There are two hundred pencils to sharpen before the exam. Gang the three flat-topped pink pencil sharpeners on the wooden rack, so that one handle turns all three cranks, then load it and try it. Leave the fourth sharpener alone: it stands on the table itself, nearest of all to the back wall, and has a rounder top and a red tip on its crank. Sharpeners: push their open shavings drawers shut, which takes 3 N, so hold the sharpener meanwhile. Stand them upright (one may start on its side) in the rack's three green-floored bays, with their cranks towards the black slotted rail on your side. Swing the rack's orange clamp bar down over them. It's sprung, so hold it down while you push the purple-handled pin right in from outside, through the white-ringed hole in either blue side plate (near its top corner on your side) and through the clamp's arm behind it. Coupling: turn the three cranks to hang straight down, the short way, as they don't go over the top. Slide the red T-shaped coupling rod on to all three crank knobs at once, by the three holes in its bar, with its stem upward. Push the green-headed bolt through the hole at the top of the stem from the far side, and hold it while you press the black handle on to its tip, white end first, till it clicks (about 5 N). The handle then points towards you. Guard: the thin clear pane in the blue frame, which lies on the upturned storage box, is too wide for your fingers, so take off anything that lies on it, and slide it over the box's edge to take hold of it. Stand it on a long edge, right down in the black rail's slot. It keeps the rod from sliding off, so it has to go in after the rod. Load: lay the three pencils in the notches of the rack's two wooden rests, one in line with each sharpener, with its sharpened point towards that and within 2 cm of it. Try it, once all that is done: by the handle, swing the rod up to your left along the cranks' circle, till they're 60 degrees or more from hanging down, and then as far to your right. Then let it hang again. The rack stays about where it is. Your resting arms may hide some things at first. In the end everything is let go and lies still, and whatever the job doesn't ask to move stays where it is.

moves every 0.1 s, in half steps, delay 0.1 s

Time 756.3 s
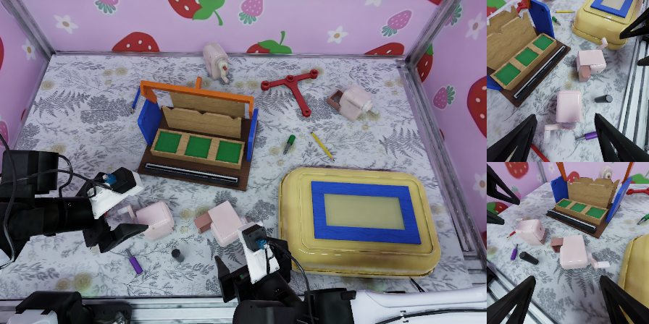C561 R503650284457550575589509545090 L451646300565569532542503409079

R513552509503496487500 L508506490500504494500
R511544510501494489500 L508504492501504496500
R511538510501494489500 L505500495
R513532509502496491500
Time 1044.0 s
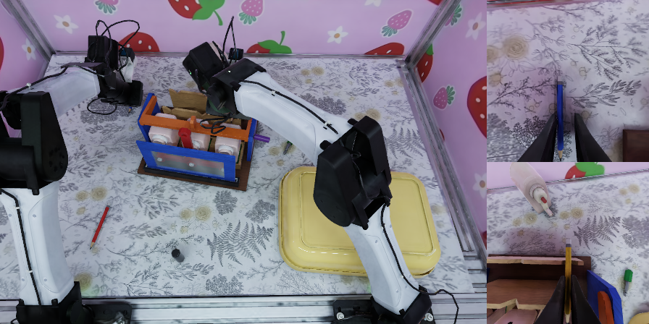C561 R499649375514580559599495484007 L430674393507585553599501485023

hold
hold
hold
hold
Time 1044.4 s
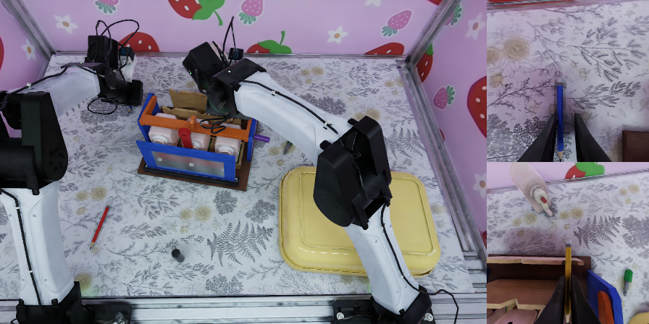C561 R499649375514580559599495484007 L430674393507584553599501486023

L500500500500500500476
L500500500500500500476
L500500500500500500492
L500500500500500500494
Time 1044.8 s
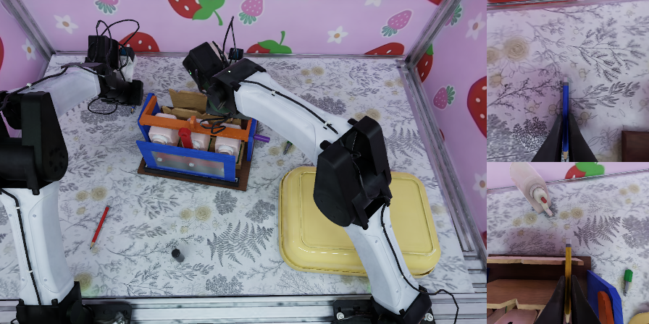C561 R499649375514580559599495484007 L430674393507584553599501486006

L500500500500500500494
L500500500500500500494
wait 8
R500506500
R500510498
R500516498
R501520498
R501520498
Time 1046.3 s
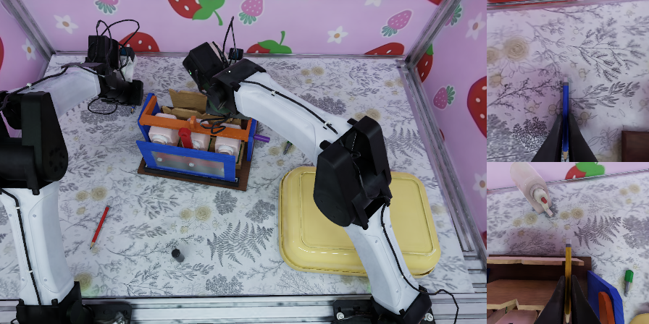C561 R499649375514580559599495483007 L430674393507584553599501486007

R501514498
R500508498 L500484498
R500508498 L500466498
R500508498 L509438494
R500508498 L516408490
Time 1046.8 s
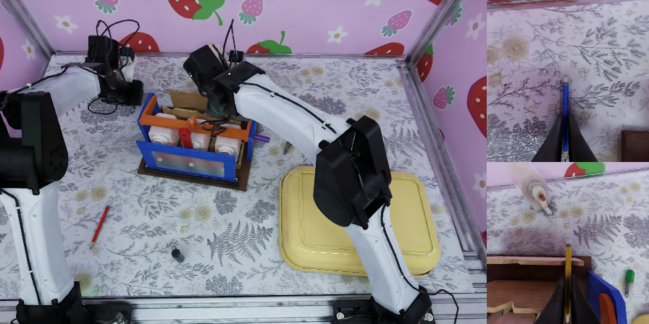C561 R499650375514580559598495483007 L430674393507585553599501486007

R500508498 L516402490
R497506497498500500529 L524378490
R497504497498500500529 L527364491508500500494
R499504496498500500520 L526364489508500500494
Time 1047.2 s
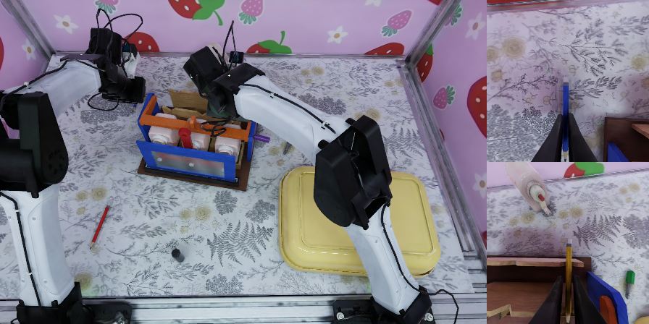C561 R499651375515579559598495483024 L433668391508586550599500485007

L533366483508500498494
L535372477
L534382473504500499494
R500482498 L544388468
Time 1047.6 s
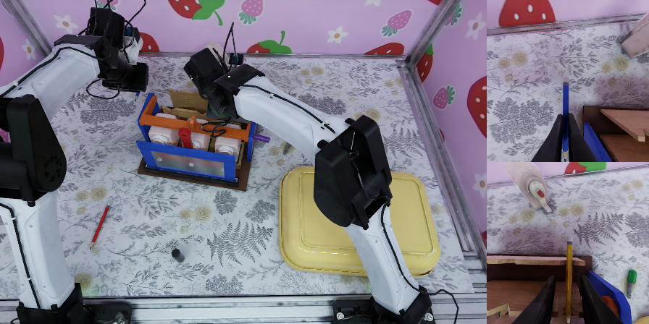C561 R499652375514580558599495484034 L440655389509586551599500484007

R499468494 L549392465504502501494
R499460494 L544402464
R501440489 L552420462506500500494
R506428482 L558436459508500498494
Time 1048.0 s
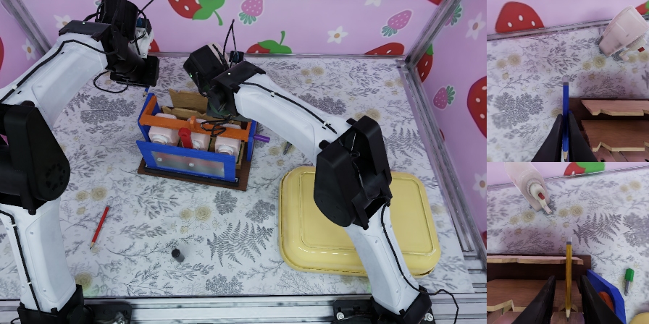C561 R499649374514580558598495483034 L450645384510586550598500481007

R509428477 L552450460506500499494
R528420470500502500500 L550480462506500499494
R544408464499502502500 L544500470508498500494
R545410468 L531504478508496500494
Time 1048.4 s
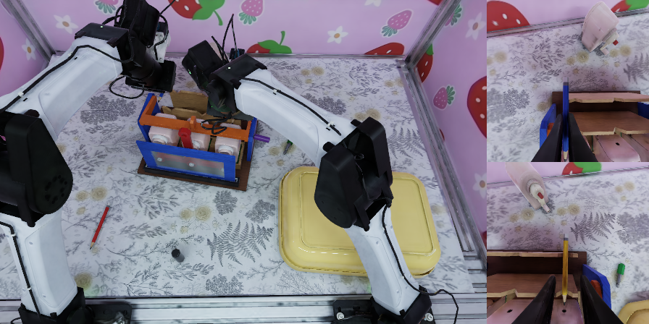C561 R500646372516581556598492483034 L459646378511587548598500478007

R563432465489506505500 L521502493512496499494
R577460464477510506500 L512494507516496496494
R571484470476510502500 L500486508514496497494
R578500468470512504500 L501484504509498496494
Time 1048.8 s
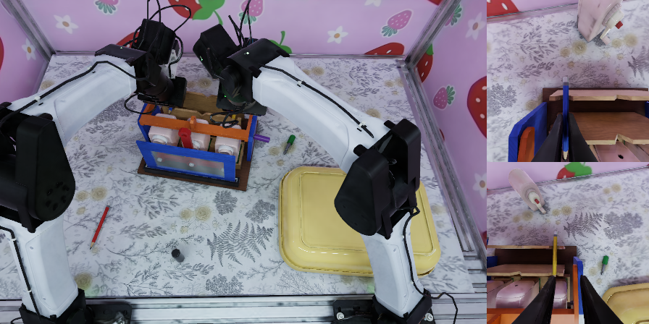C561 R508637368515584552598494481034 L463653375509587549598502480007

R577506464467514506500 L502486501507500496494
R563500465473510507500 L504484499505500497494
R567504471472512511505 L503484497
R571510472470514514505 L503484497
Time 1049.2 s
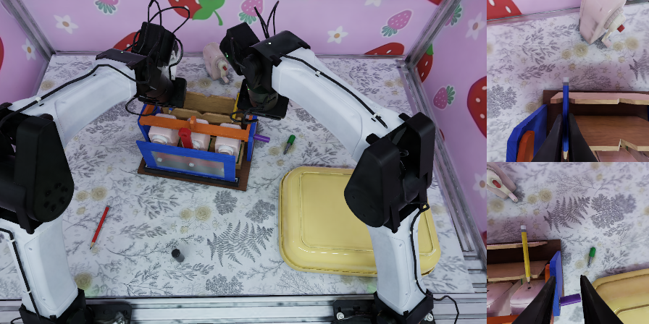C561 R519643366516592536597492475036 L463653376509585551598502481007

R560506476476512512500 L503484497
R559516481474514513500 L503484497
R550520485475512515500 L503484495
R542520487476510512500 L503484495
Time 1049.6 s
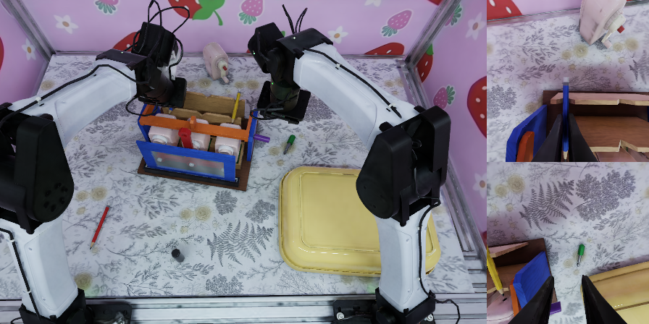C561 R528647365514596524595494468039 L463653376509585552598502481007

R536530489476510510500 L503484495
R531538490475508508500 L503484497
R523542492477506508500 L501486498
R517536496479506507500 L500488498
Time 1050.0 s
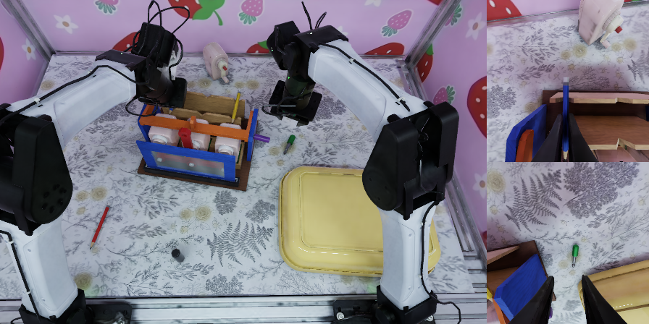C561 R534651366509598515593497463039 L463653376509585552598501481007

R514524498485504506500 L498490500
R512514499487504505500 L496494501
R512512497488502503500 L497498503
R512514499488502503500 L497498503
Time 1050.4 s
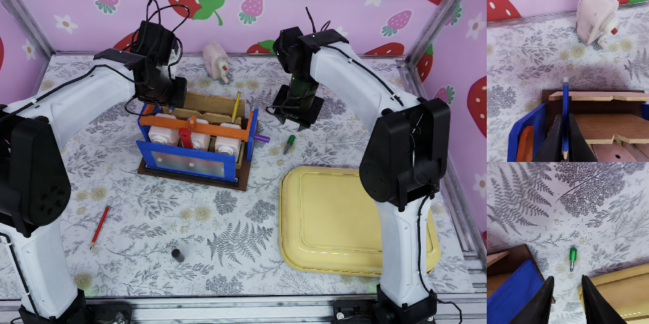C561 R536656366507599509592497460039 L463652375510585552598501480007

R514516497488502503500 L497498505
R514516497488502503500 L497498505
R511510495490502502500 L499498504
R509504496492500500500 L499498504
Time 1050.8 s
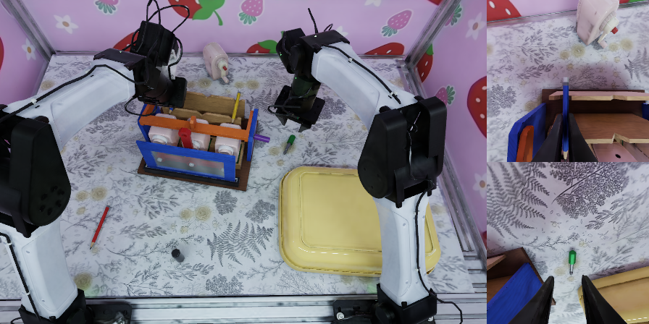C561 R537658367505600506591498458039 L463652375510585552598501480007

R507500494494500500500 L499498504
R507498494494500500500 L499498504
R506500492494500500500 L501498504
R506500492494500500500 L501498504
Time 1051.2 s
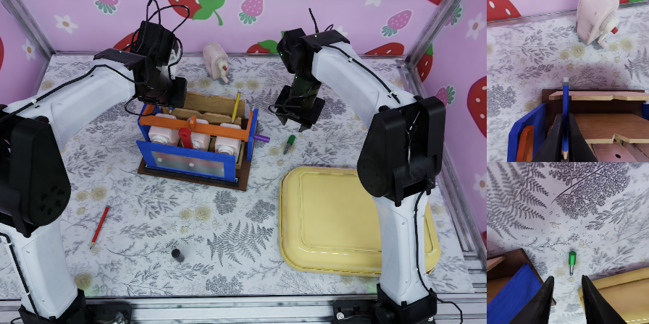C561 R537659367505600505591498458039 L463652375510585552598501480007

R507502494
R507502496
R503502497
hold
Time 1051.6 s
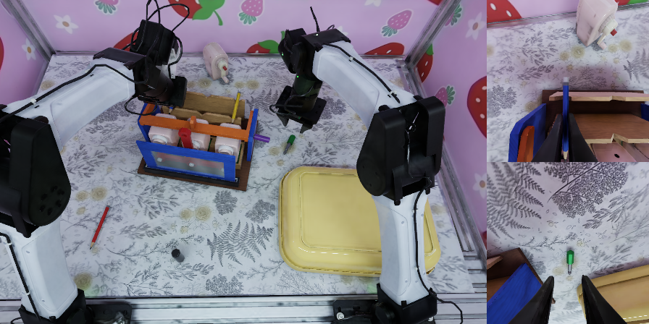C561 R538659367505600503590497458039 L463651375510585552598501480007

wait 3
L497506503
L491510506
L491514506
L494518508
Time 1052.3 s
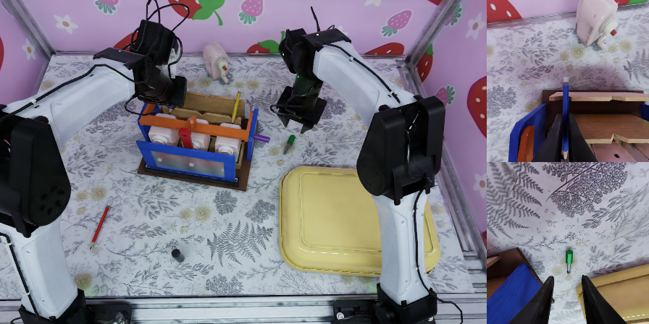C561 R538659367505600502591496458039 L463651376510585552598500480007

L493520506
L493522504
L492522502
L492524500
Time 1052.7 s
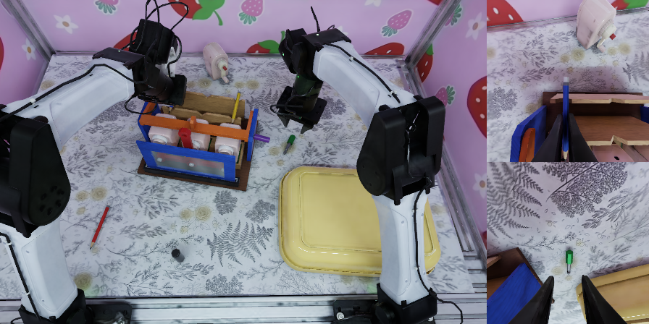C561 R538659367505600502591496458039 L463651376510584554598500480007

L494524500
L494524500
L495524497494502501528
L495524495494500501528
L497520495496500501520
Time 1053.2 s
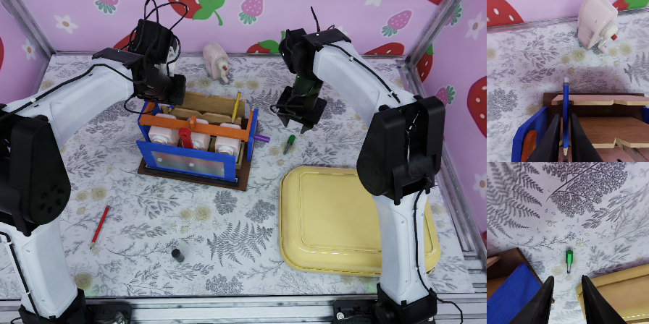C561 R538659367505600502591496458039 L463652377510584553598500480033

L499512494
L501506496
hold
L501484496
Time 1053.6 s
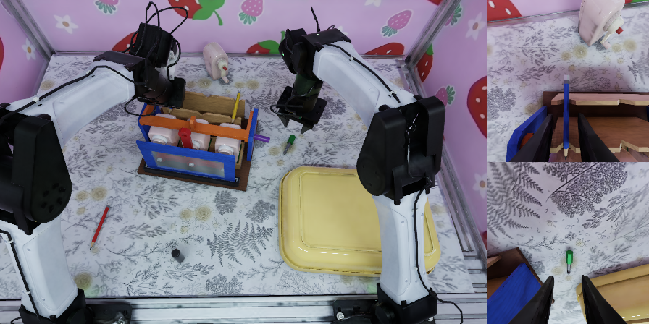C561 R538659367505600502591496458039 L462653376510585552598500480033

L502468493
L498444482
L493420473
L482404455
L475390440508500498500
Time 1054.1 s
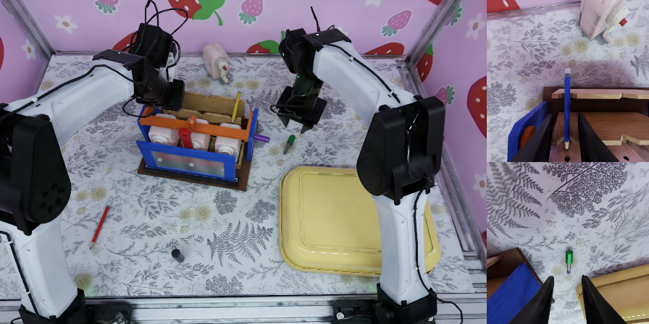C561 R538659367505600502591496458039 L462653374509587549598501480033

L472398439508500498500
L465424428
L464448423
L459462413
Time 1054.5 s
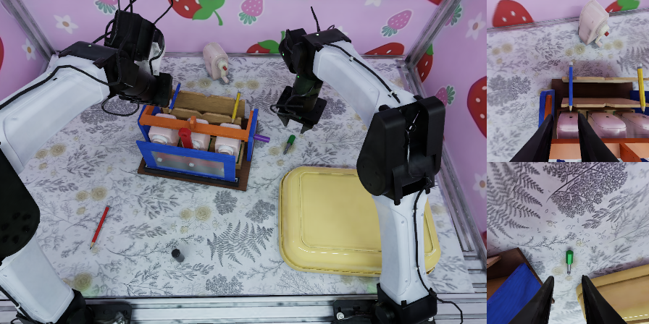C561 R538659367505600502591496458039 L457640364510585552598501480033

L459460413
L460456415
L463460419
L462468417
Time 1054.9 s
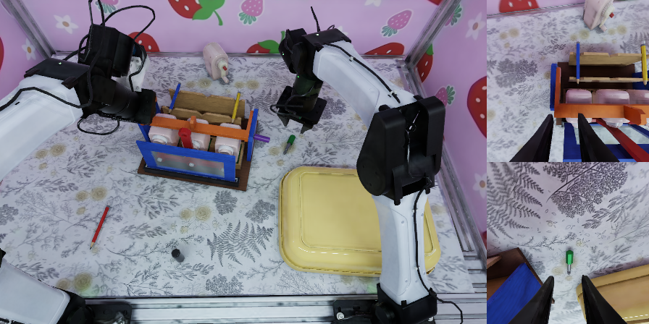C561 R538659367505600502591496458039 L451637352509585551598501481033

L462478417
L462484417500502500500
L465490418
L465496418
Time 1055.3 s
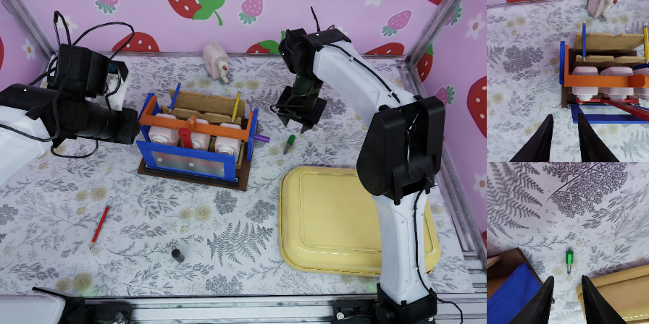C561 R538659367505600502591496458039 L445636340509585551598501481033

L466504416
L465508418
L467514420
L468518423
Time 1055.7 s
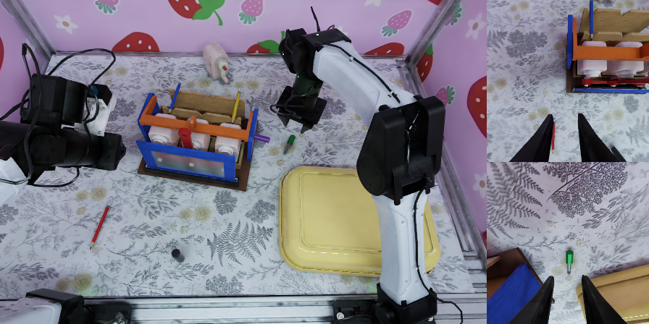C561 R538659367505600502591496458039 L439639327509586551598501481033

L471522425
L472526429
L473528433504506499500
L473532435504506499500
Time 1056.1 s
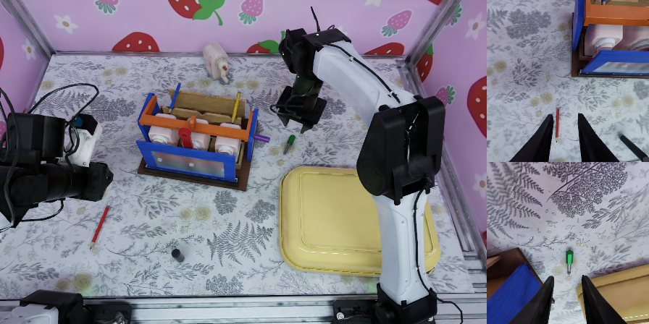C561 R538659367505600502591496458039 L433645315509586550598501482033

L475536436504506499500
L478538438504506499500
L484536444504506499500
L489530455502508500500
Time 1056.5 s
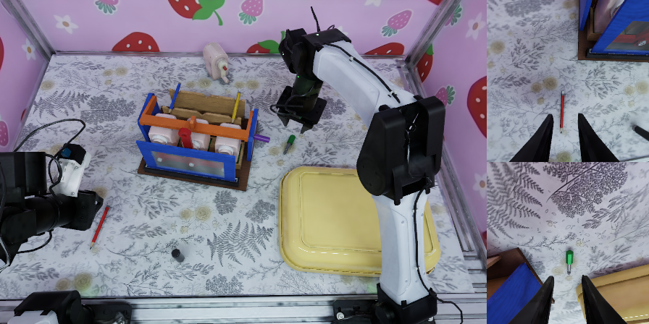C561 R538659367505600502591496458039 L427652304508586551598501482033

L493524463502508500500
L496520468501508498500
L497516472501506498500
L502514475500506498500
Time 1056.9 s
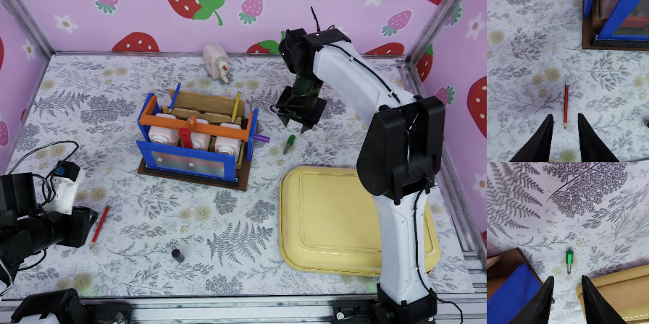C561 R538659367505600502591496458039 L424656299508585553598502482033

L504508483500506498500
L504506484
L502506485
L501508481
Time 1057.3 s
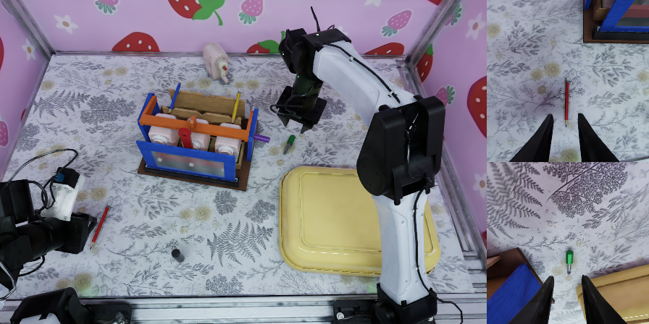C561 R538659367505600502591496458039 L423659297509585552598502480033

L503508481
L504506483
L507504488
L506500492
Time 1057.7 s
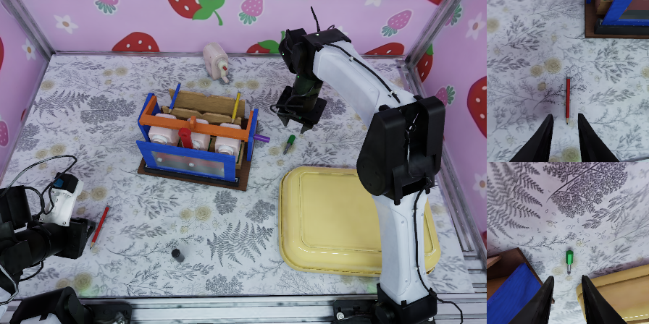C561 R538659367505600502591496458039 L423660295509585552598502480033

L507498494
L507498494
L507498494
L505498495
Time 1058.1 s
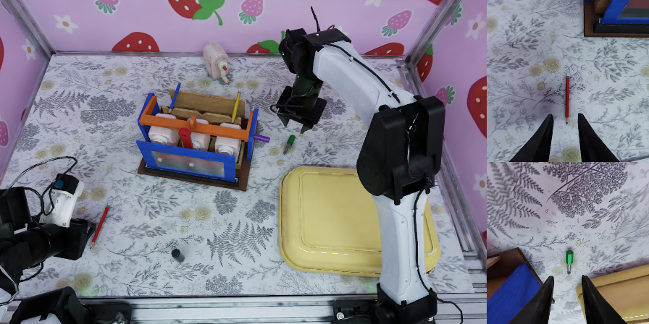C561 R538659367505600502591496458039 L423660295509585552598502480033

L505500495
L503500495
L501500498
hold
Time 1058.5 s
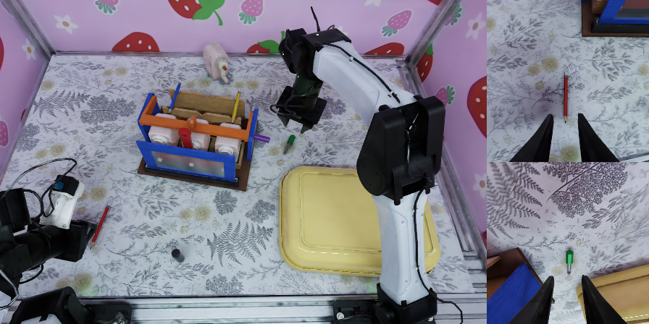C561 R538659367505600502591496458039 L423660294510585552598501479033

hold
hold
L501516506
L504530509500502500500
L504542516
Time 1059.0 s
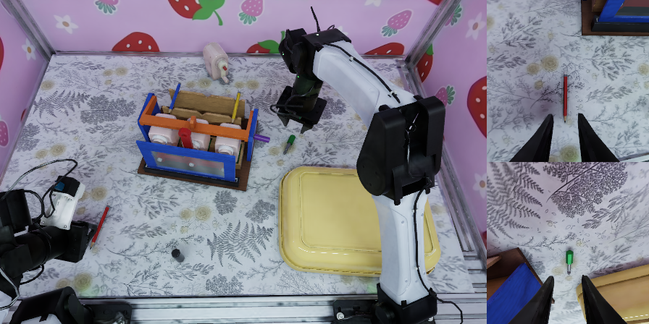C561 R538659367505600502591496458039 L424661294511585551598500479033

L503540522
L501532527507500502500
L496514526509498504500
L492508527509496504500
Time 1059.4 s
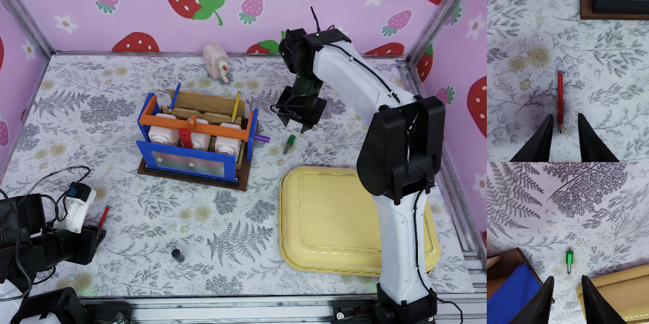C561 R538659367505600502591496458039 L425669294513586549597498477033

L492508527509496504500
L493514522505496503500
L494516518505496503500
L494510518505496503500
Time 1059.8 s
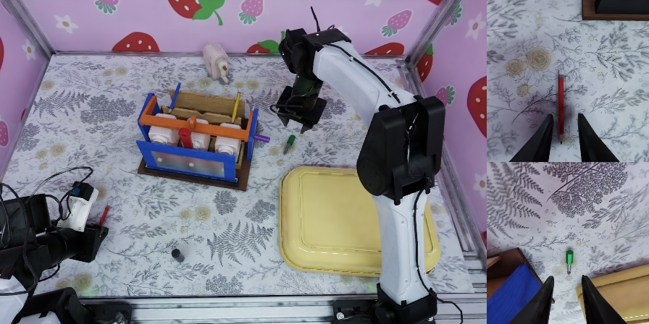C561 R538659367505600502591496458039 L425672296513586550597499477033

L494508518505496505500
L494508518505496503500
L494506516503496503500
L493502512503496503500
